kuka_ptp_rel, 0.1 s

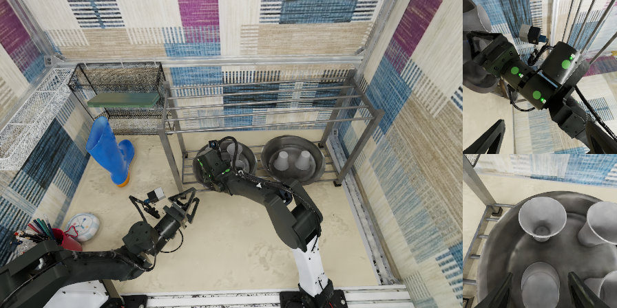R joints 40 116 84 -11 23 21, 454 -3 109, 75 13 -65, 17 -98 0, 62. L joints -49 76 14 70 -11 -80, 262 53 218, 78 -61 12, -17 -3 98, 87. Camera -111 -64 885, 63 0 -78, -2 -100 -1

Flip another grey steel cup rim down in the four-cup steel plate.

R: PTP_REL {A1 -0.28, A2 -1.96, A3 -0.95, A4 -0.37, A5 -0.34, A6 -0.63}
R: GRIP(61.6)
L: GRIP(86.5)
